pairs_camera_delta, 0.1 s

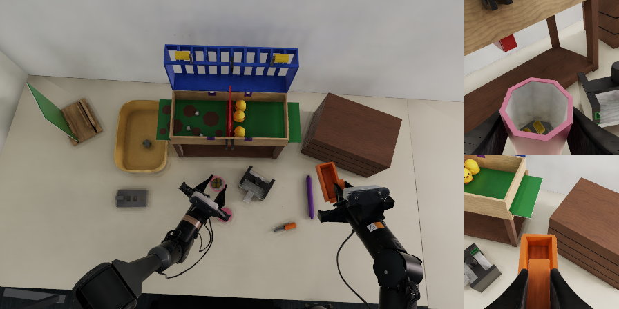R 256 79 721, -17 -55 82, 98 -17 9, 16. L -44 84 900, 45 -71 54, 79 60 12, 43. Camera 1002, 3 -28 -96

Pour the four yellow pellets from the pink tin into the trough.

R: position x=+0 y=+0 z=+0 rotation rx=+0.1 ry=+0.0 rz=-0.1 grip=-16 | L: position x=+25 y=-17 z=-34 rotation rx=+10.0 ry=-1.2 rz=+8.6 grip=-43
